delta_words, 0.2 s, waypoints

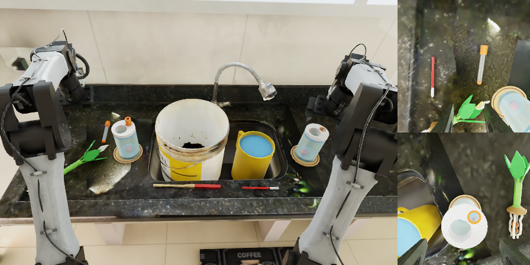R 423 528 582, 12 94 32, 92 1 -40, 88. L -366 546 627, -8 95 30, 98 2 19, 38. Camera 702, 3 71 70, 100 -4 0

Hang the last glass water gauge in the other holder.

R left 1 tipaway 0 open 1 L right 25 down 45 away 30 tipnear 2 cw 5 tipright 1 open 1
